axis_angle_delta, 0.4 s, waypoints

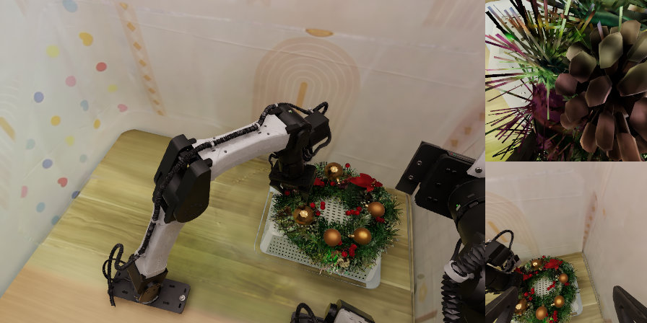R 160 -271 490, 86 -21 -46, -24 -97 -1, 94. L 290 -89 143, -9 -24 -97, -21 -94 26, 56. Camera -121 -42 801, 59 14 -80, 23 -97 0

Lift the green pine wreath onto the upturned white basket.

right position: 0.0 0.0 0.0; rotation: -0.37 -0.92 0.10 0.1; gripper: 9.4
left position: -0.2 0.4 0.0; rotation: 1.00 0.00 0.05 1.5; gripper: 4.2
